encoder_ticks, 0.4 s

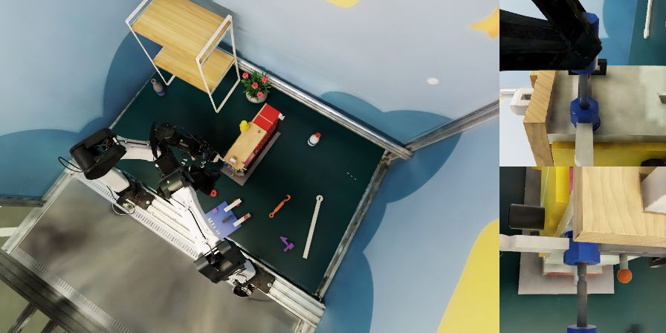R joints 67 112 101 -78 39 66, 245 2 169, 59 -24 -77, -6 -97 25, 13. L joints -17 102 32 70 60 90, 307 51 159, 19 -98 0, -1 -1 -100, 10. Camera 183 -180 1007, 18 11 -98, 53 -84 1
2815,3320,3196,1165,2489,2793,13,1849,3205,2412,2840,2730,3077,10

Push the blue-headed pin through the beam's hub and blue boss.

2809,3322,3193,1175,2490,2783,0,1849,3202,2413,2837,2729,3079,0
